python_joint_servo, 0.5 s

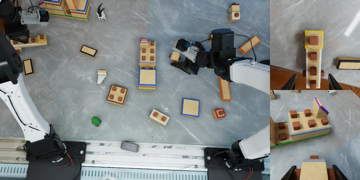R joints 14 100 45 7 -38 -47, 355 -105 58, 36 73 -58, 93 -31 18, 54. L joints 20 129 117 -77 -3 90, 410 468 79, -2 6 -100, -94 -35 0, 52. Camera -30 42 792, 32 0 -95, 4 -100 1
right.servo_j([0.250, 1.740, 0.783, 0.128, -0.669, -0.815])
right.gripper.move(0.054)
left.servo_j([0.348, 2.260, 2.040, -1.345, -0.058, 1.563])
left.gripper.move(0.052)

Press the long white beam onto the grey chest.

right.gripper.move(0.013)
left.servo_j([0.346, 2.263, 1.978, -1.285, -0.058, 1.569])
